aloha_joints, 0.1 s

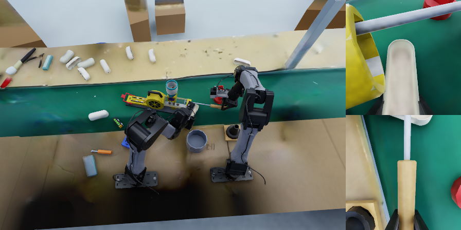R joints -11 115 90 -76 -17 -88, 339 -239 70, -12 34 -93, 95 -23 -21, 18. L joints -44 109 40 32 -7 -6, 331 -61 7, 65 -47 -60, -58 -81 1, 35. Camera -193 49 982, 48 -1 -88, -6 -100 -2
[-0.774, 1.897, 0.695, 0.562, -0.114, -0.112, 0.38, -0.190, 2.000, 1.569, -1.324, -0.302, -1.531, 0.19]

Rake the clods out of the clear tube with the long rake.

[-0.741, 1.885, 0.658, 0.597, -0.080, -0.079, 0.00, -0.132, 2.005, 1.561, -1.300, -0.357, -1.469, 0.00]
